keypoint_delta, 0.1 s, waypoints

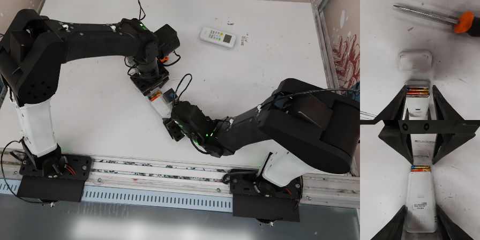R -25 686 306, -48 64 59, 78 0 63, 56. L -89 673 393, 2 100 1, 78 -2 62, 47. Camera 700, 0 92 39, 100 0 0

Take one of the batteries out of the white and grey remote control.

R500500500516506507491505487 L499493493501499495509500501
